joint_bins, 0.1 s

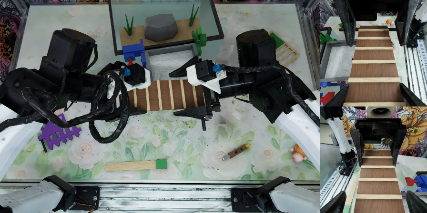R joints 26 76 69 -30 -65 -39, 225 -26 313, -9 96 -26, 99 11 7, 90. L joints -30 75 84 -61 38 43, 221 61 307, 12 -78 -62, -99 -10 -7, 72. Camera -1 3 844, 34 2 -94, 1 -100 -2

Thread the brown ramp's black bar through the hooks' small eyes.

131 130 127 135 130 132 243 128 128 128 128 128 128 83
